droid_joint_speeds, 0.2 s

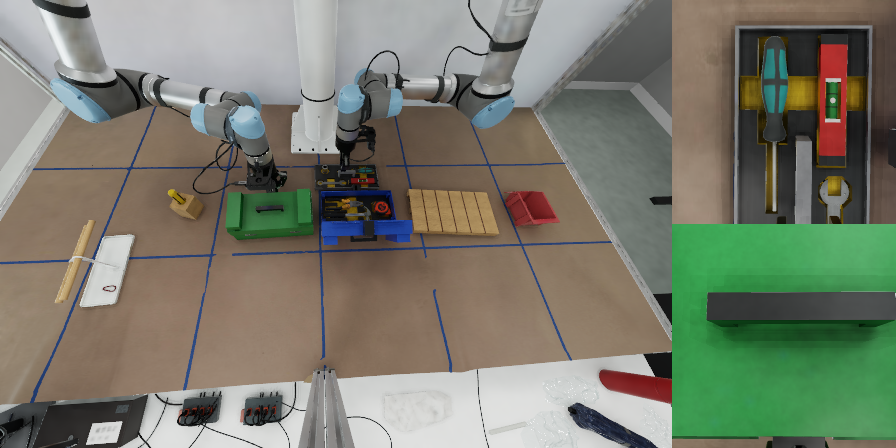R joints 30 -64 109 -94 109 66, 377 -178 90, 0 1 -100, 3 -100 -1, 32. L joints -17 -123 -110 -82 -102 -169, 264 97 82, 0 0 -100, 100 0 0, 31. Camera 856 -3 807, -42 7 -91, 6 100 5

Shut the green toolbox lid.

[0.00, 0.01, 0.00, 0.00, 0.00, 0.00, 1.00, 0.00, 0.00, 0.00, 0.00, 0.00, 0.00, 0.65]
